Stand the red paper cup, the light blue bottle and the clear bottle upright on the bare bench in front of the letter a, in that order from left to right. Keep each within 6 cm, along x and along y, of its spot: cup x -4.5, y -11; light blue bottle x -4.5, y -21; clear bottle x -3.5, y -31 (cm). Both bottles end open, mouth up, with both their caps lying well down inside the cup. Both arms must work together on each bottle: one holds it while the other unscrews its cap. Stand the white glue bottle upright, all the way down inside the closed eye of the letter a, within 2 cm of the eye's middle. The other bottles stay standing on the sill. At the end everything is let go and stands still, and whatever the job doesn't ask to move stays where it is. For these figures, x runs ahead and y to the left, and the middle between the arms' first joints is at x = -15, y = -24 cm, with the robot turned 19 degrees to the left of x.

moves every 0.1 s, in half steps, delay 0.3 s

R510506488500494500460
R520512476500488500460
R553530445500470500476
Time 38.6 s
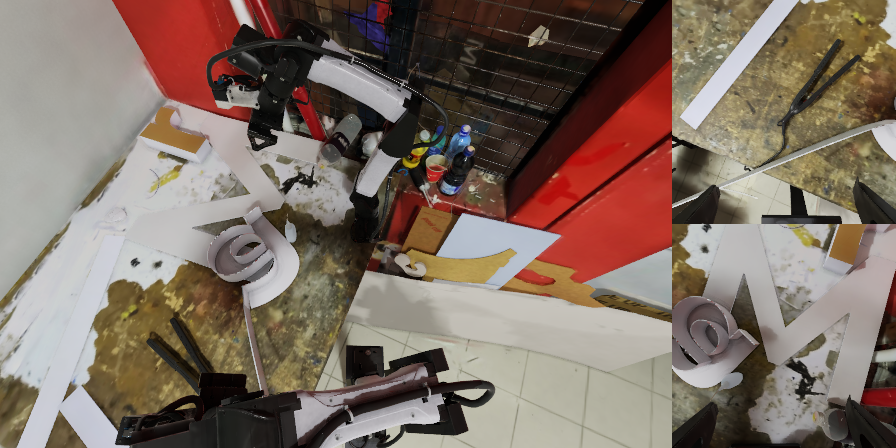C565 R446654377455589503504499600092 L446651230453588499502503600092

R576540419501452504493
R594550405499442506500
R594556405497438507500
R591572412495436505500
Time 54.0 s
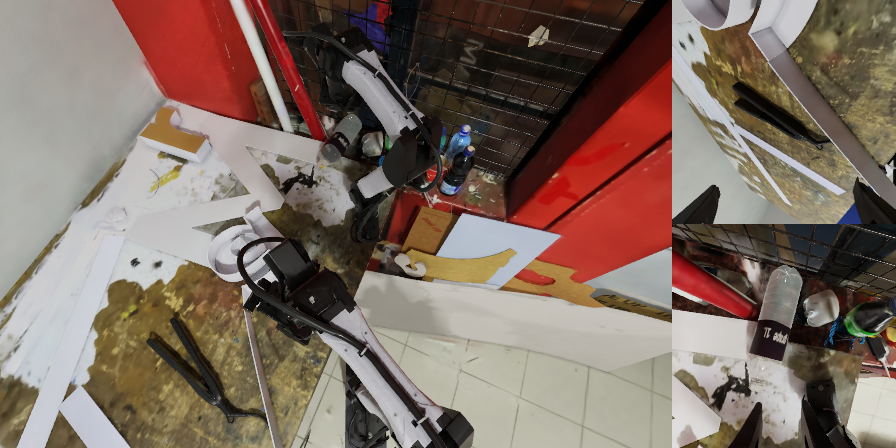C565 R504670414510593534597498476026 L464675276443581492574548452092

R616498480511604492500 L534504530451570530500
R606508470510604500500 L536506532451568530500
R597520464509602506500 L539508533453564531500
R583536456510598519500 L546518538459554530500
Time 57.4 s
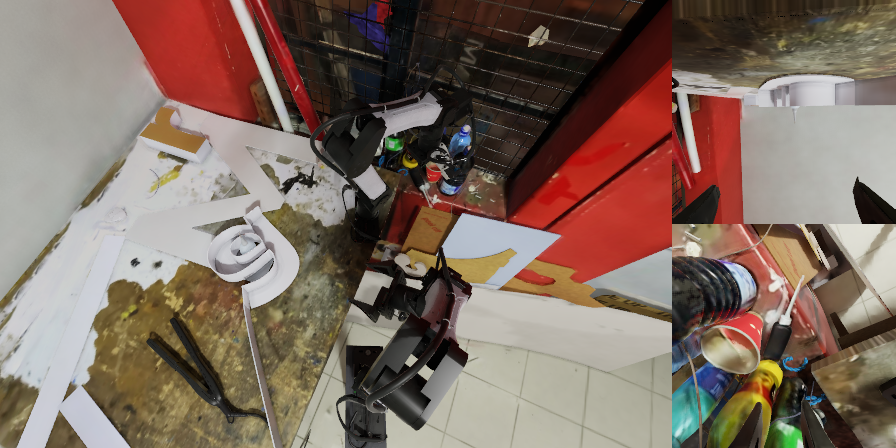C565 R563705390510599511419515443026 L511698300417537542454498411092

R496498503
R496498503
R496496503
R496496503
R498498502
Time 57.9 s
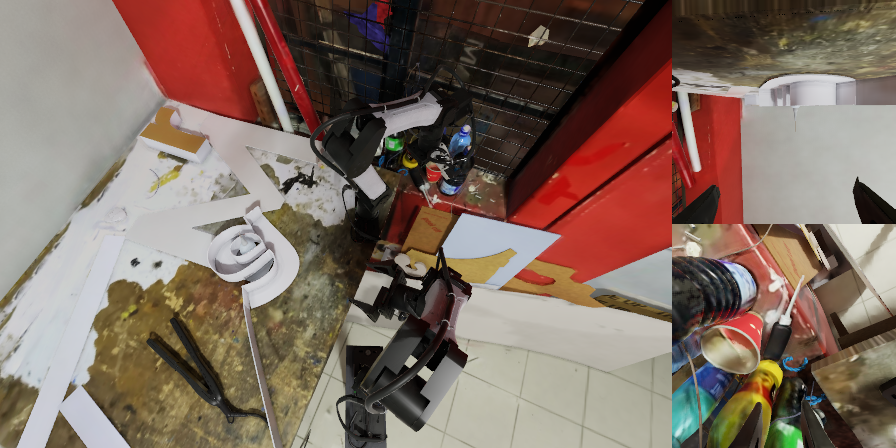C565 R563705390510599512419515443026 L511698300417536542454498411092

hold
hold
hold
R514518512502506500500
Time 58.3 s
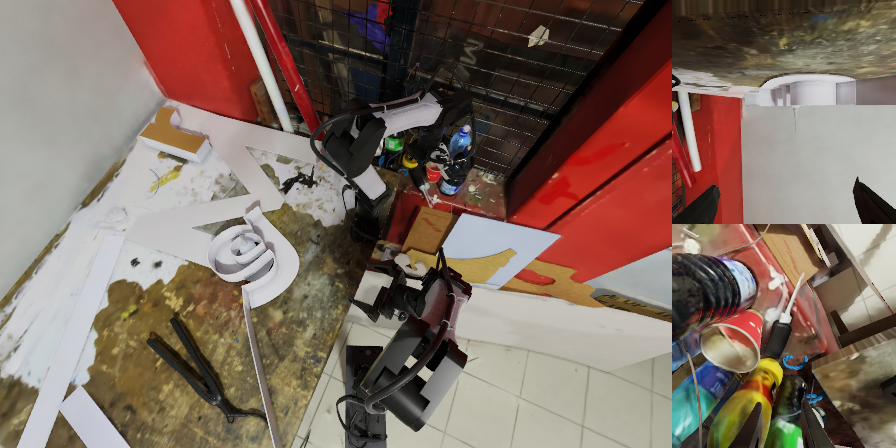C565 R563705391510599513419515443026 L511698300417536543454498411092

R528540521502510500500
R531558523500512502500
R519558517499510504500
R514548512499510504500
R510534508498508502500
R505528505
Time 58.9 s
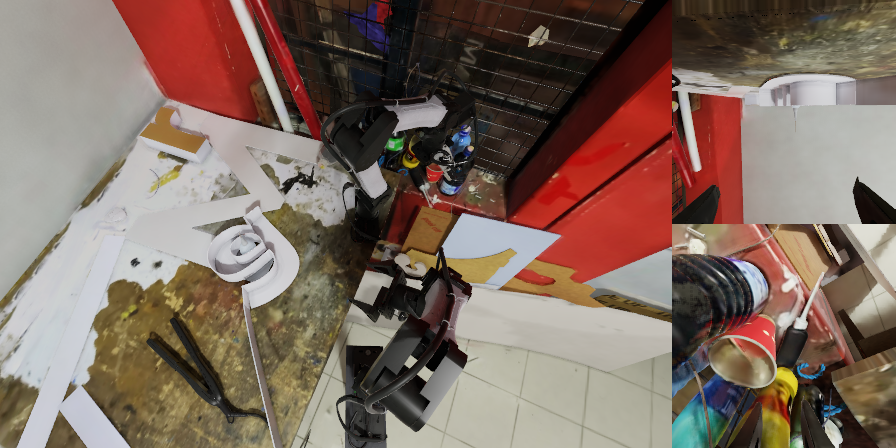C565 R568711394511598514418517446026 L511698300417536543454498411092

R501526504
R500526502
R500524500
R500520500
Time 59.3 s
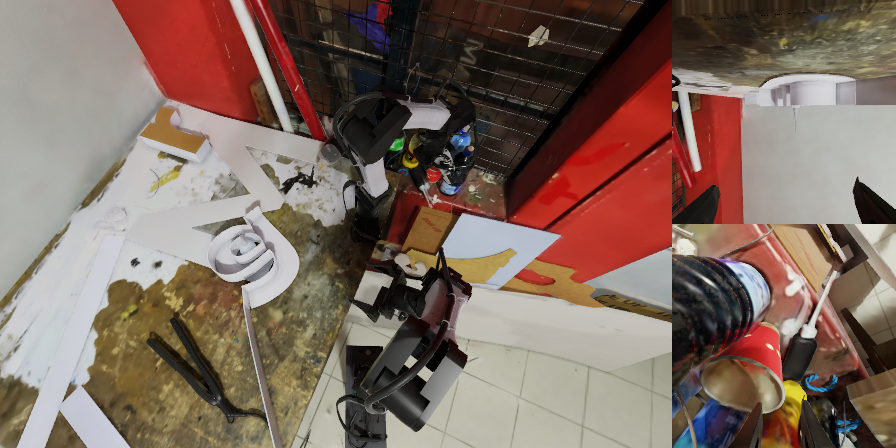C565 R570717396511598514416517449026 L511698300417536543454498411092

R498520500
R498520500
R498518500
R498512500
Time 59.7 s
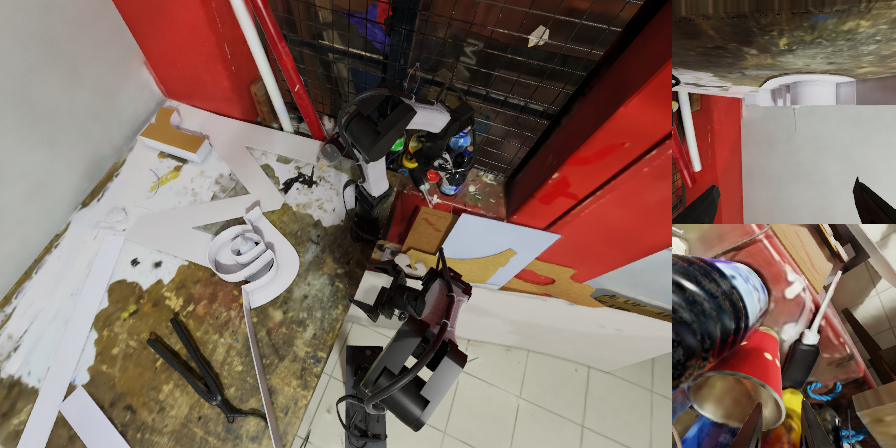C565 R571721396511598514415516450026 L511698300417536543454498411092

R500506500
R498504500
hold
hold
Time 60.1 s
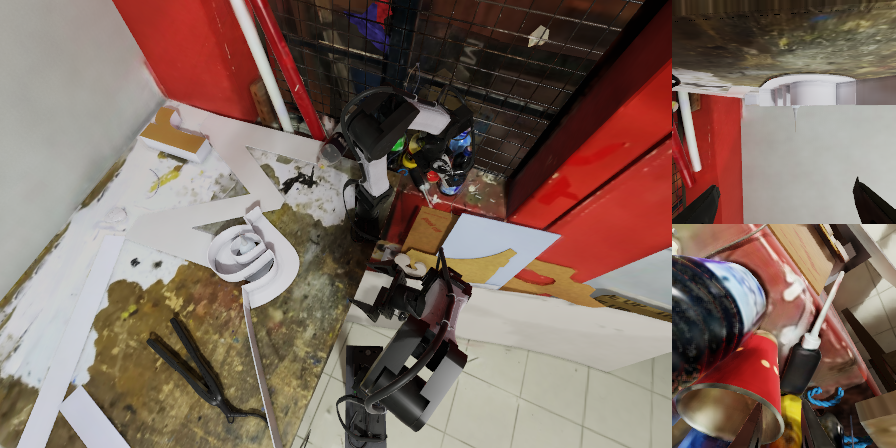C565 R571723396511599514415516450026 L511698300417536543454498411092

R500502500498500500474
R500502500498500500474
R500502500498500500493
R500502500498500500495
R500502500498500500495
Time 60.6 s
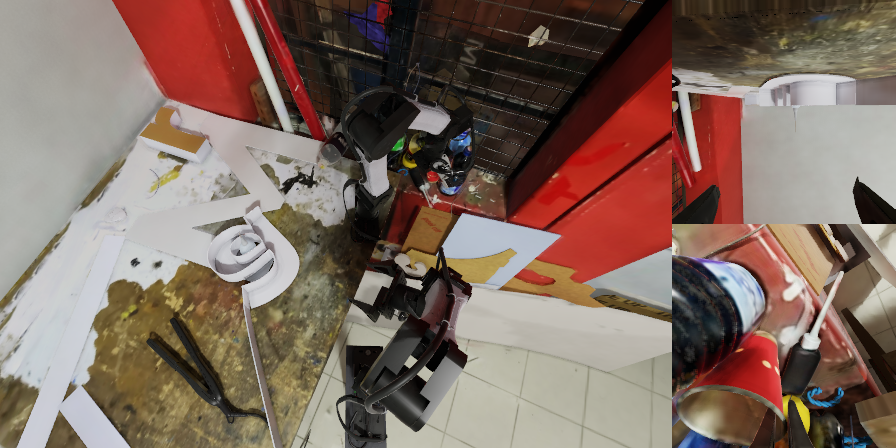C565 R571723396510599513415516450006 L511698300417536543454498411092

R500502500498500500495
R498498498501500496495
R496494499502500491495
R491482496507500484495
R489470494512500477495
R490458492512500477495
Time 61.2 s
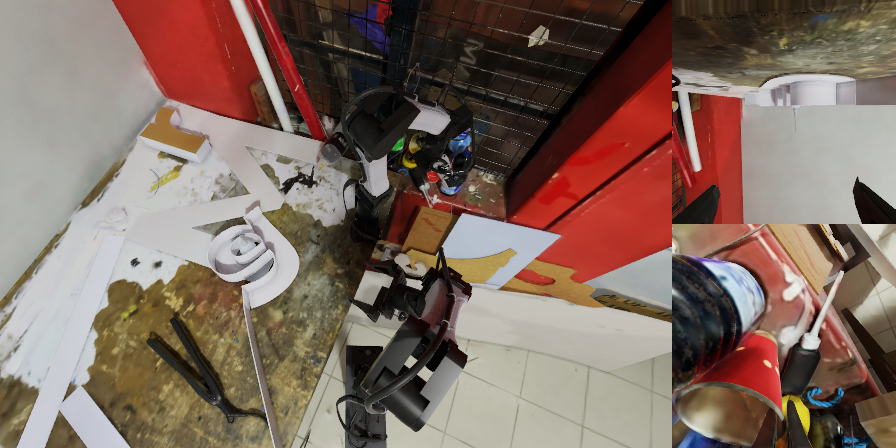C565 R571723396511598514415516450006 L511698300417536543454498411092

R492452491510500480495
R485452483504500489495
R475452474501500494495
R471442467
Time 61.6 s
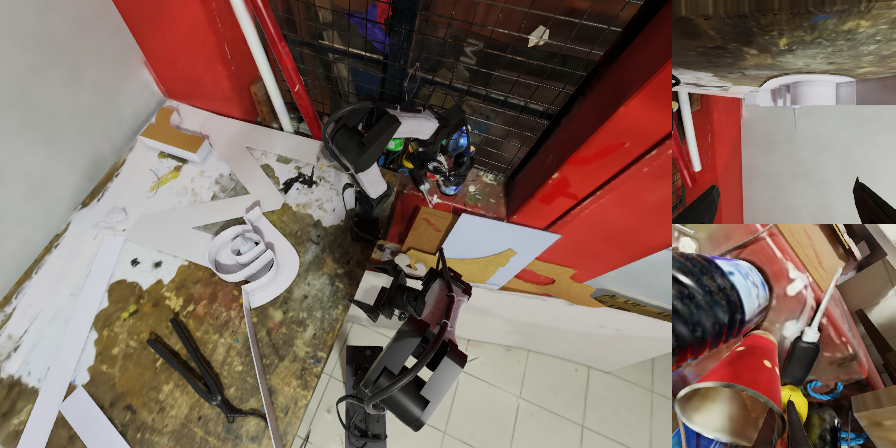C565 R569719396520596520417527451006 L511698300417536543454498411092

R475428464502500491495
R479400465504500489495
R480380469506498487495
R478382490508486486495
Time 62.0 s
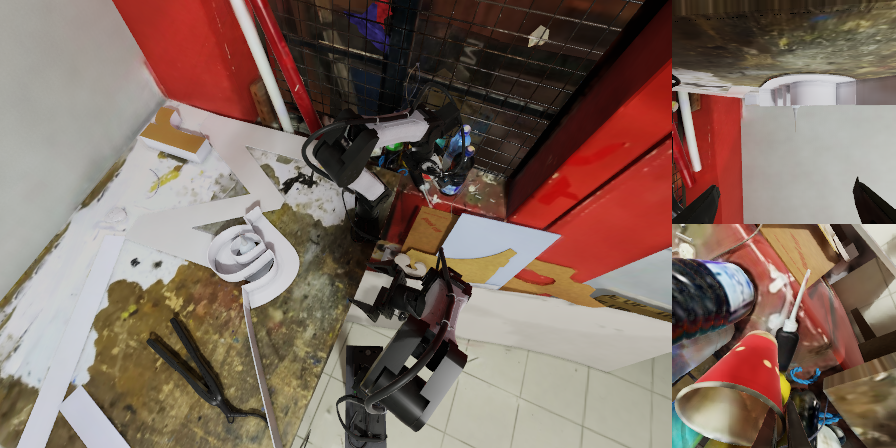C565 R562713390518597519417525451006 L511698300417536543454498411092

R471394505506476489495
R449422534503452495495
R431440556502432500495
R416454560498420502495
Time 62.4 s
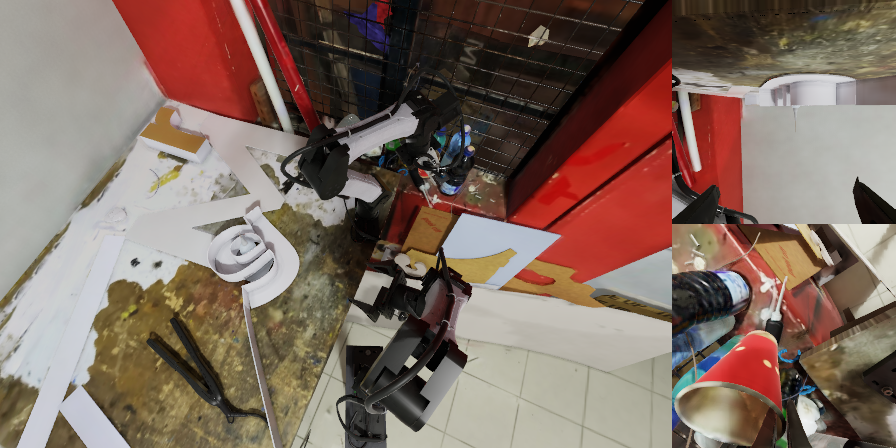C565 R556698384519597518417525450006 L511698300417536543454498411092

R406460554496418503495
R402464543494418503495
R400466531494420503495
R396468519498420502495
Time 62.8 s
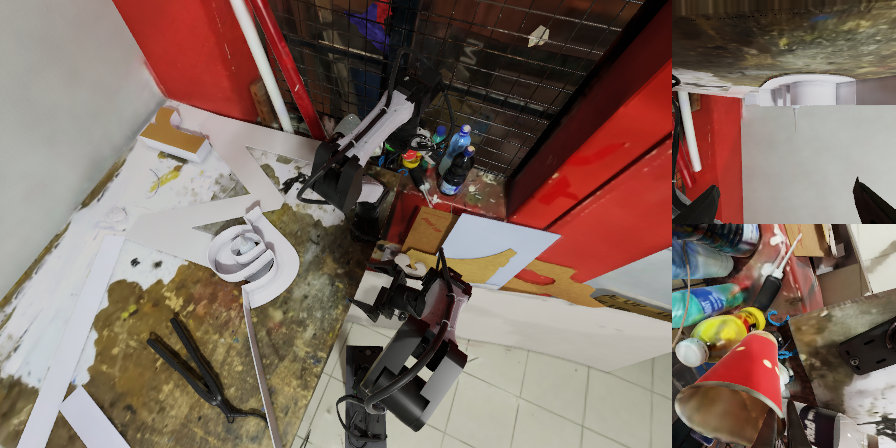C565 R544690393510597521441523423006 L511698300417536543454498411092

R393472514500420502495
R393476504504424501495
R396480497506428501495
R395482481507428503495
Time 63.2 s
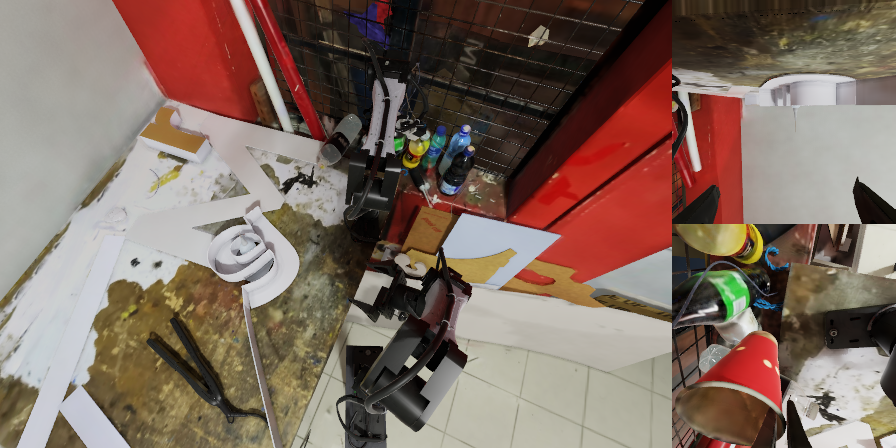C565 R526687399497599516486516402006 L511698300417536543454498411092

R393482469505428503495
R396482452507426503495
R400482441507426503495
R409482427507426505495
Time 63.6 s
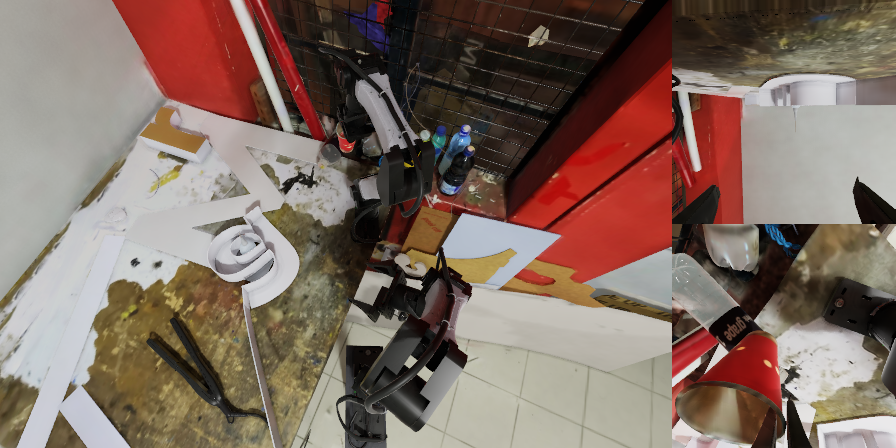C565 R507687398490599510533513407006 L511698300417536543454498411092

R416482420507426507495
R430480409507428507495
R442480405505430507495
R450480393503432507495
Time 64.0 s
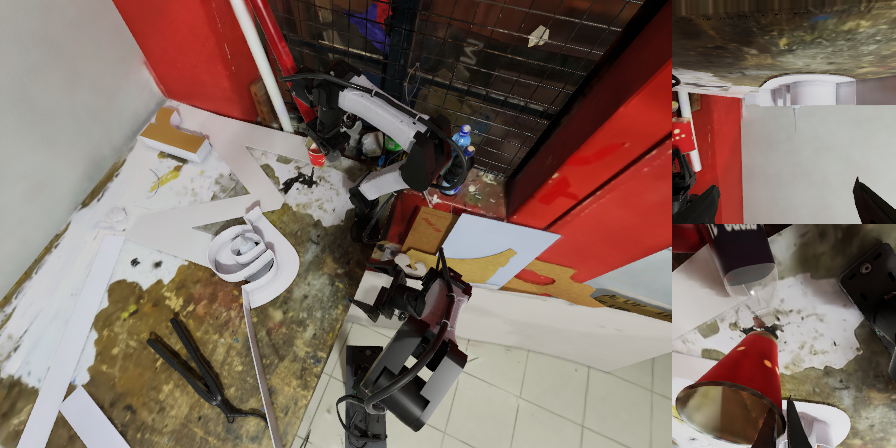C565 R489687386488599503574511434006 L511698300417536543454498411092

R452478383503430507495
R445474368501432508495
R438472361501434506495
R444478350499440504495
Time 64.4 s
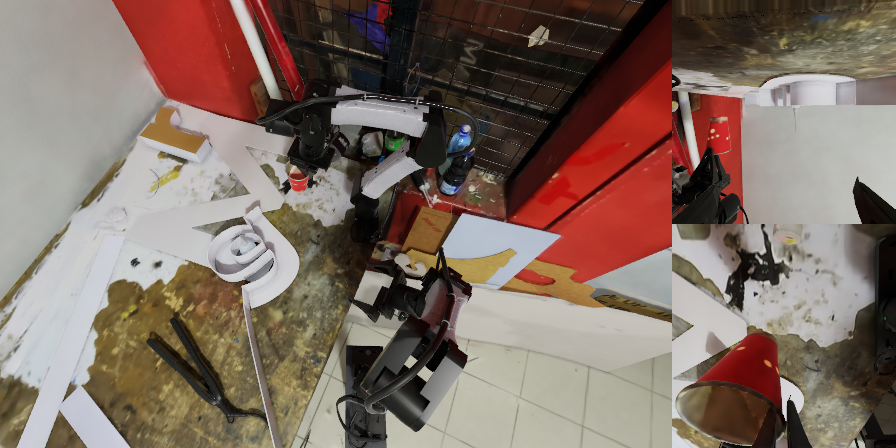C565 R478687368488599497596511474006 L511698300417536543454498411092

R452482342498442502495
R477488335498446502495
R493494330496448503495
R517498338496452503495
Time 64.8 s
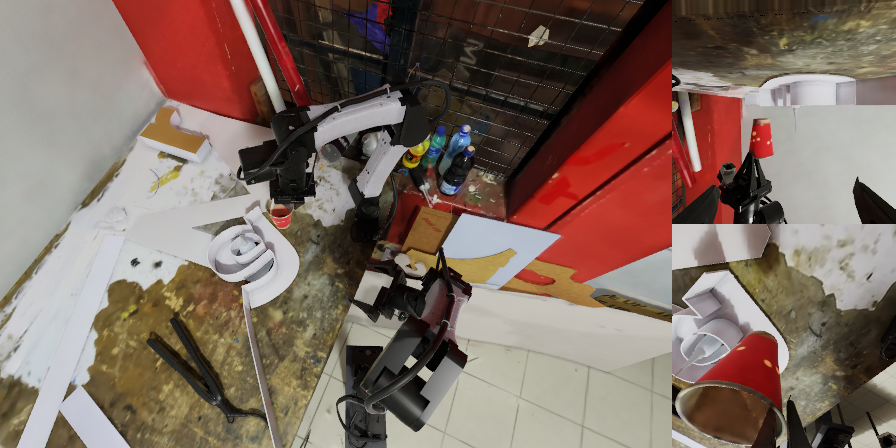C565 R468686343492599492598509517006 L511698300417536543454498411092

R528502344496456501495
R547506349496456501495
R561512346496456501495
R565524370496462499495
